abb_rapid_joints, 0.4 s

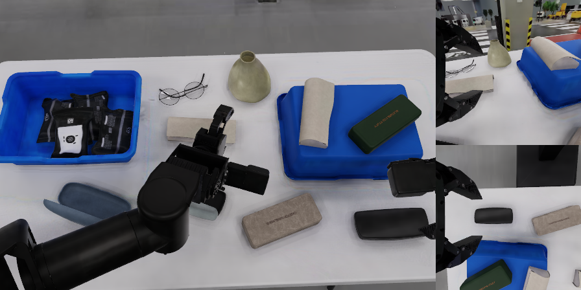R joints -46 -83 65 -125 4 39 63, 363 -371 143, 9 1 -100, 100 3 9, 83. L joints -43 21 -76 -88 -39 44 -26, 576 -20 80, 74 -28 -61, -58 21 -79, 83. Camera 136 7 852, 46 -1 -89, -3 -100 0
T_ROB_R: MoveAbsJ [-46.1,-83.4,65.2,-125.1,3.9,39.5,63.5], vmax, fine, tool0;
T_ROB_R: g_MoveTo 83.1;
T_ROB_L: MoveAbsJ [-43.3,20.7,-76.5,-88.3,-39.2,43.6,-25.6], vmax, fine, tool0;
T_ROB_L: g_MoveTo 82.9;

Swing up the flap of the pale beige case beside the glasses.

T_ROB_R: g_MoveTo 82.8;
T_ROB_L: MoveAbsJ [-42.8,17.9,-76.1,-78.7,-37.0,37.9,-20.7], vmax, fine, tool0;
T_ROB_L: g_MoveTo 83.5;
